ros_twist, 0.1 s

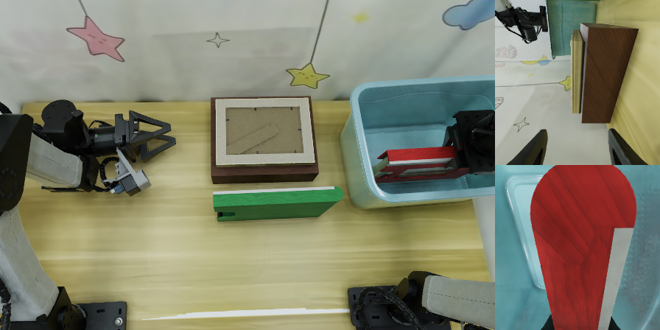R 249 -389 143, 3 2 -100, -100 -2 -3, 26. L 344 130 72, 8 -100 -2, -2 2 -100, 60. Camera 57 6 721, 32 -5 -95, -5 -100 3

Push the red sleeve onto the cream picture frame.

right_twist: {linear: {x: 0.000, y: 0.000, z: 0.000}, angular: {x: 0.00, y: 0.00, z: 0.00}}
right_gripper: {position: 0.000}
left_twist: {linear: {x: 0.000, y: 0.000, z: 0.000}, angular: {x: 0.00, y: 0.00, z: 0.00}}
left_gripper: {position: 0.060}
